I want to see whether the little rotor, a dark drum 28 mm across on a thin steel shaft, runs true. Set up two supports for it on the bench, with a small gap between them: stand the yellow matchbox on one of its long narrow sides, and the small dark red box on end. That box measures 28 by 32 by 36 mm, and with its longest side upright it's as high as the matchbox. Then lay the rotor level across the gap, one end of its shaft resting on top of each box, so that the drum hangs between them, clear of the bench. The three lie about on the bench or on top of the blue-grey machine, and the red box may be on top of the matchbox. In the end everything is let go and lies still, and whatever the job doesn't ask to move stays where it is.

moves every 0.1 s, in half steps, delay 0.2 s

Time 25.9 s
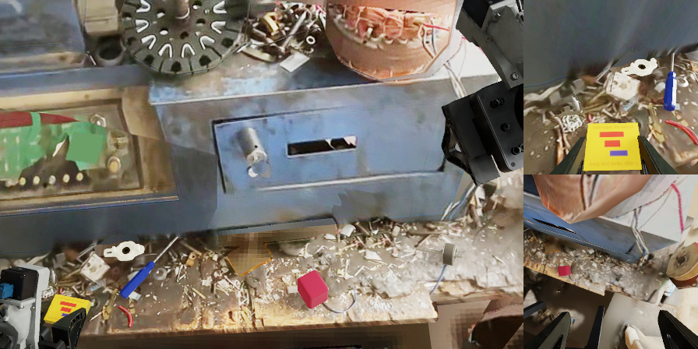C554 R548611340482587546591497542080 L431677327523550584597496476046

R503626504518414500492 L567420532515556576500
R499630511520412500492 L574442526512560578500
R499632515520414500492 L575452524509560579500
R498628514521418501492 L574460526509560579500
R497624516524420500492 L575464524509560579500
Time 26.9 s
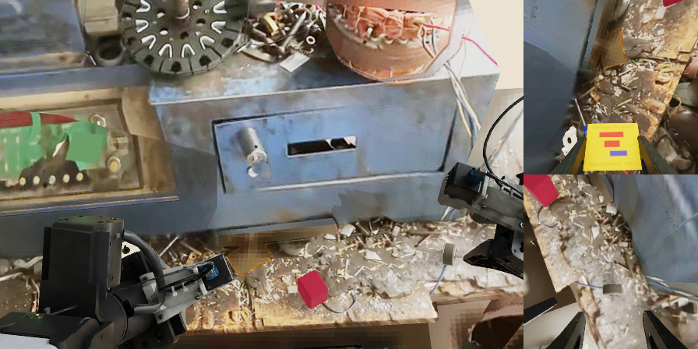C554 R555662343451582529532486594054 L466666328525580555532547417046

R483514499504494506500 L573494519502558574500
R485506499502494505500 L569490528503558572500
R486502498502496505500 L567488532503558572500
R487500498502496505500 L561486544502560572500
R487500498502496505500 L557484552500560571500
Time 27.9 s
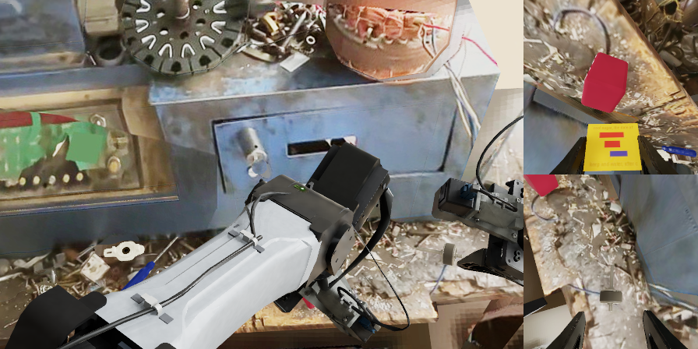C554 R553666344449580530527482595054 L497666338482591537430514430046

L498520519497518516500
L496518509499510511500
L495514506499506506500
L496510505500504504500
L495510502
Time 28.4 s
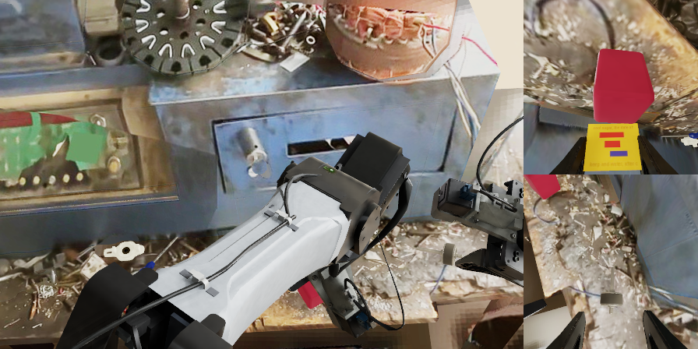C554 R553666344448580530526482595054 L499669343475590537419501441046

L495510502
L494510499
L494510499
L493510501
L494510499
L495508497
L496504498
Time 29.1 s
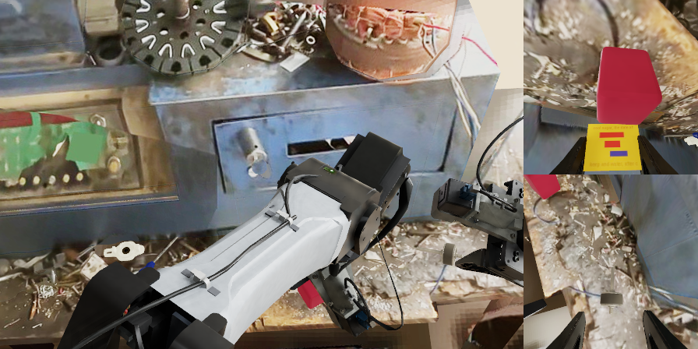C554 R553666344447580530526482595054 L499670344475589537418501442046

hold
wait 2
R497506501498502499500 L500504500
R496510503 L500506500
R492524503494506499500 L500514500
R489536504489512499500 L500520500
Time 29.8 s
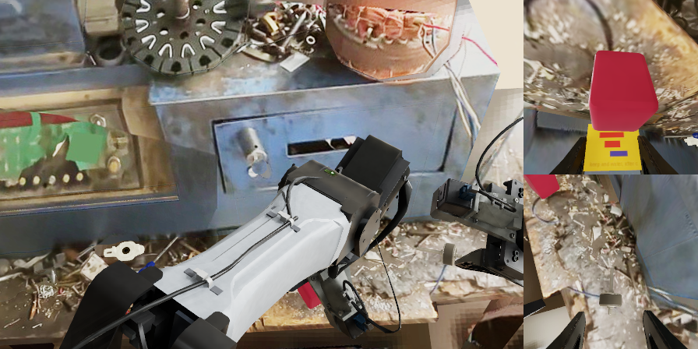C554 R553666344448580530525481595054 L499670344474589537418500443046

R488542503485514499500 L499522497
R490540502482516500500 L499520497
R496530500485514499500 L499514497
R498522499487514498500 L500508500
R503512499492510498500 L500504500
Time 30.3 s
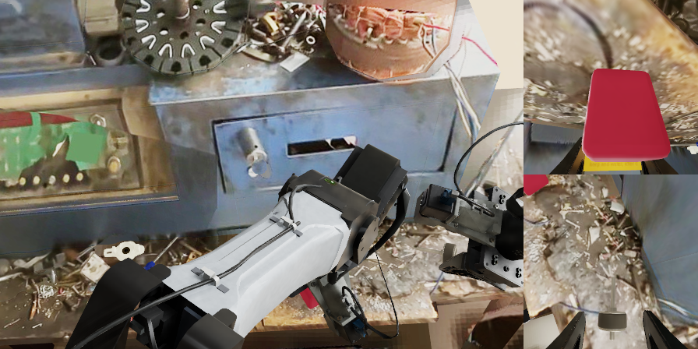C554 R549673346448581528528485595054 L498674344474589537418500443046

R504508500494508499500
R505504498495506497495 L500500500500500500540
R505504498496506498495 L500500500500500500540
R506502501496506498492 L500500500500500500522
R504502500496504498492
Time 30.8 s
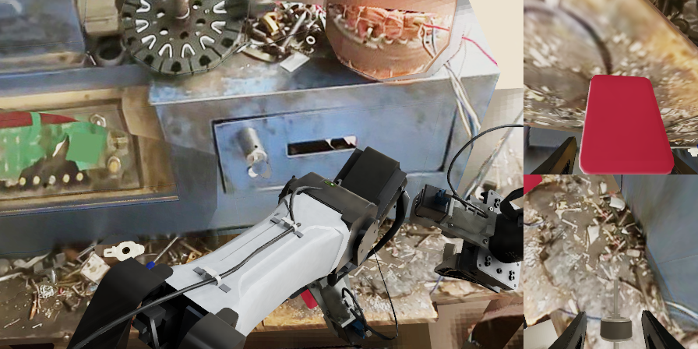C554 R549674346449581527531488594051 L498675344474589537418500443076

R504500500497504496492
R504500502499502497492
R502500501500502500492
R502498501500500500492
R500498500500500500492
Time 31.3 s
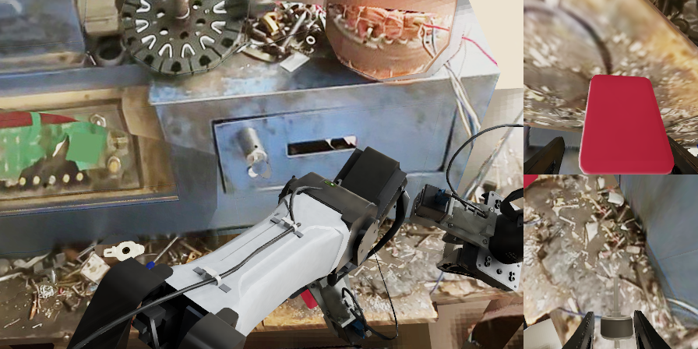C554 R549675345450582527532489594036 L498675344474589537418500443087

R501498503500500500492
R501498503500500500492
R501498503500500500492
R501498503500500500495
R501498503502500501495
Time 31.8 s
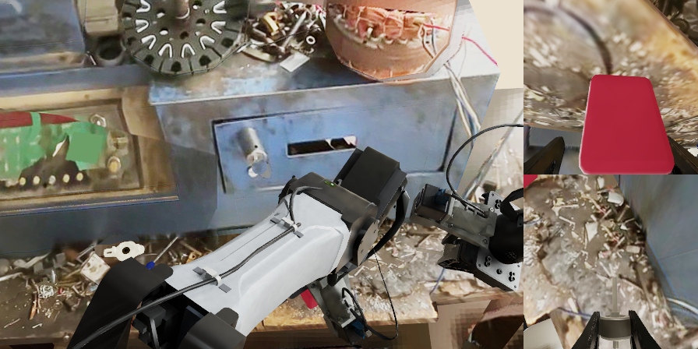C554 R549675345450582527533489594028 L498675344474589537418500443087

R501498503502500501506 L503496499
L503490499
L504474497504502497500
L507460494506502496500
R499492502 L511438492507502494500
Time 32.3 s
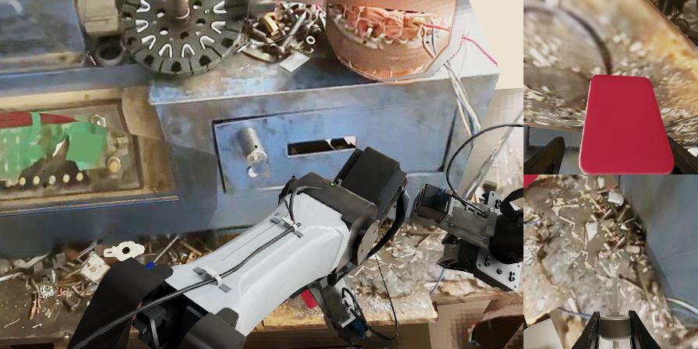C554 R549675345450582527533489594028 L498675344474589537418500443087

R499486502 L517412492511504492500
R500468504 L509394486511502490500
R499452506504502500500 L499388479510498489500
R470442503511518501500 L462396453502492492500
R441438499513534502500 L432410428494486495500
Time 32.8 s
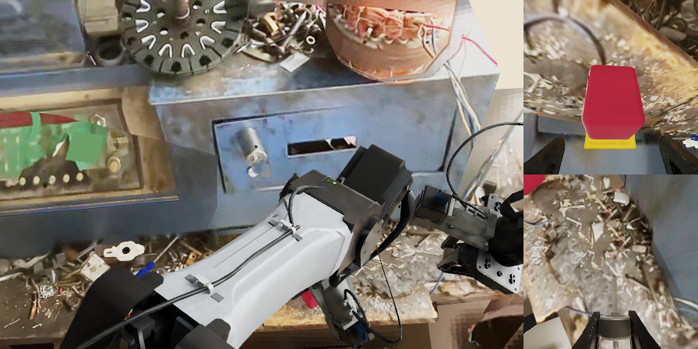C554 R549674344449583524533493594028 L499669341475589538417500444087

R409450477505546509500 L410416411491482496500
R401470462492554516500 L401414411490478493500
R406480460488562521500 L400418413490476493500
R412482461488568521500 L407426416491476491500
R415482460491572524500 L424438426493480492500
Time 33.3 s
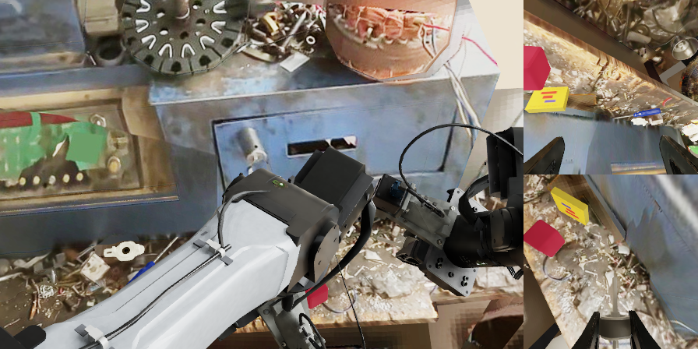C554 R532663342452578539546484587028 L482656325468591528421491439087

R420482462492574525500 L437448437494482493500
R433486468493578528500 L458460453497486492500
R444486478498580528500 L471468464500488491500
R474496503501570521500 L484476477502490492500
R497504525502558514500 L492478485502492492500
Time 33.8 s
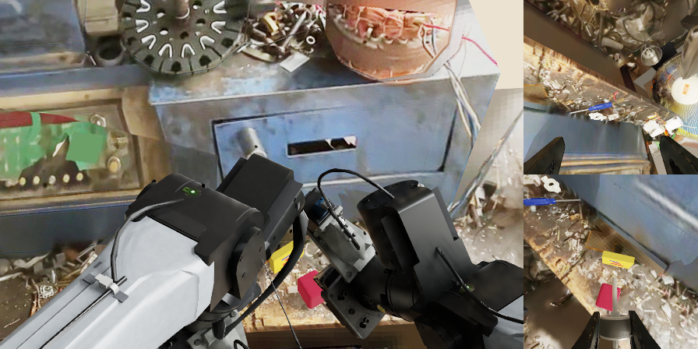C554 R509658331454573551570495571028 L468647312465592518428486432087

R515512534502542505500 L494482488503494493500
R512510526502526501500 L496482489503494493500
R508500520504516502500 L496480489503494493500
R507494514506510501500 L497478492504494491500
R505488513508506502500 L498482495503496493500
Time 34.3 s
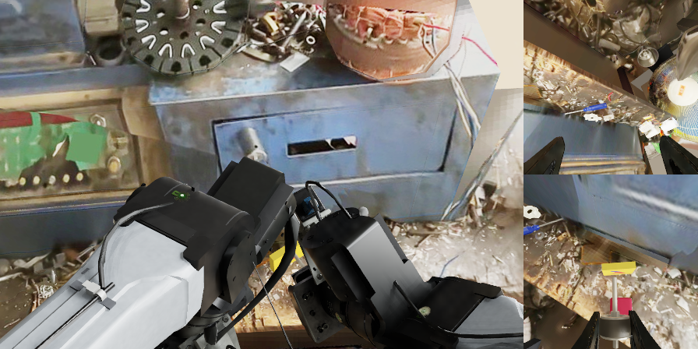C554 R506660333464571560586500552028 L467647311465592517429485432087

R504488511508506502500 L500490496
R504490511506506501500
R504490511506506501500
R504492506504504500500
R502494505
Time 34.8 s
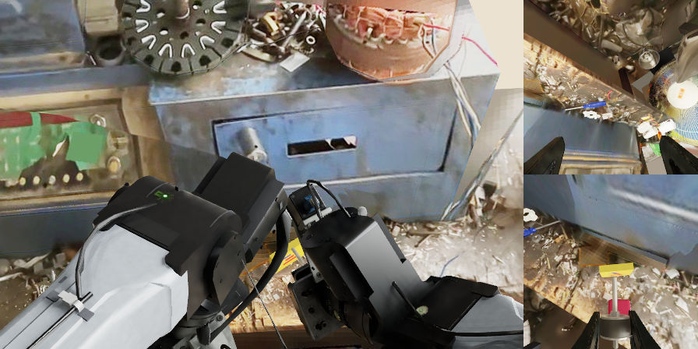C554 R506660334464571561587500550028 L466645310468593518430489430087

R501496503
R499496502
hold
hold
R497498505
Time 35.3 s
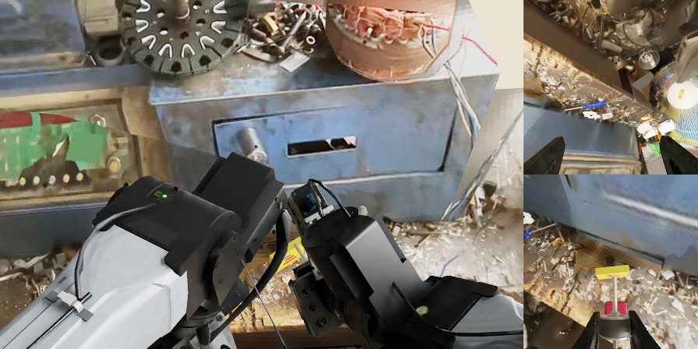C554 R506659334466570563587499549028 L466645310468593518430489430087

R494500508
R489504519
R484510528
R482518533
R478516538
R484520525
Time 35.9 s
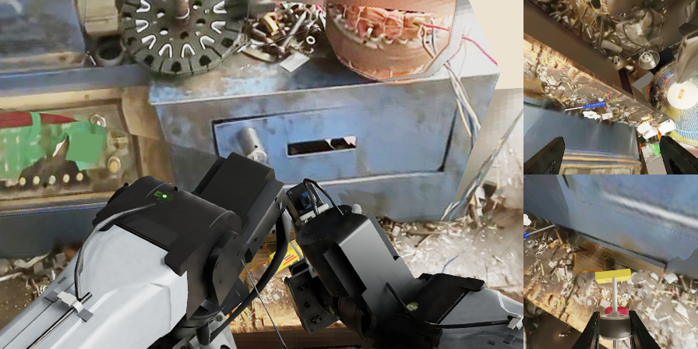C554 R505661337466570563588499548028 L466644310468593518430489430087

R487524514500494500500
R492520507500494500500
R498528499497494496500
R503530495495494496500
R506530492494494495500
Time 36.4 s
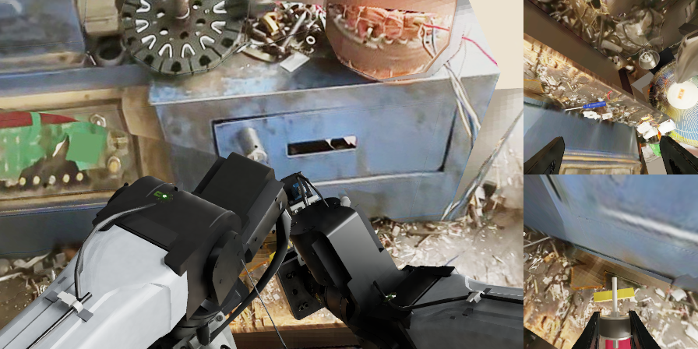C554 R502663342465567565588500547028 L466644310468593518430489430087

R508530488494494495500
R508528488494494495500
R508526488494494495500
R508526488494494493500
R507526490494494493500
